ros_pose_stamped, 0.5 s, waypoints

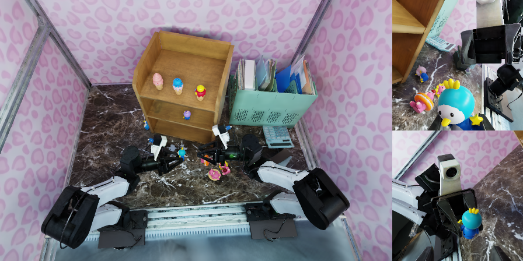R 206 -31 211, 13 99 -4, 73 -12 -67, 52. L 200 57 172, 17 -98 -9, -81 -19 56, 31. Camera -110 2 972, 47 -2 -88, -6 -100 -1
right_pose: {position: {x: 0.2063, y: -0.0308, z: 0.2112}, orientation: {x: -0.676, y: -0.248, z: -0.323, w: 0.614}}
right_gripper: {position: 0.0518}
left_pose: {position: {x: 0.2004, y: 0.0573, z: 0.1715}, orientation: {x: 0.681, y: -0.288, z: 0.365, w: 0.566}}
left_gripper: {position: 0.0306}

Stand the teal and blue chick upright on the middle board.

right_pose: {position: {x: 0.2059, y: -0.0296, z: 0.2193}, orientation: {x: -0.661, y: -0.259, z: -0.337, w: 0.618}}
right_gripper: {position: 0.0522}
left_pose: {position: {x: 0.1941, y: 0.0539, z: 0.1982}, orientation: {x: 0.630, y: -0.331, z: 0.401, w: 0.577}}
left_gripper: {position: 0.0000}
